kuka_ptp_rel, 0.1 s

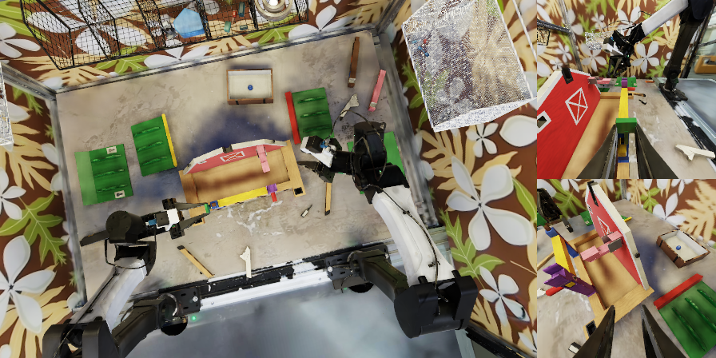R joints -3 85 53 -25 -49 -43, 342 -188 155, 38 74 -56, 85 -51 -10, 31. L joints -8 90 25 53 77 11, 260 99 175, 7 -100 -3, -100 -7 1, 23. Camera 248 -70 867, 8 -2 -100, -21 -98 0

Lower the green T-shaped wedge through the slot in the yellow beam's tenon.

L: PTP_REL {A1 0.02, A2 -0.18, A3 -0.08, A4 -0.21, A5 -0.16, A6 0.07}
L: GRIP(0.0)
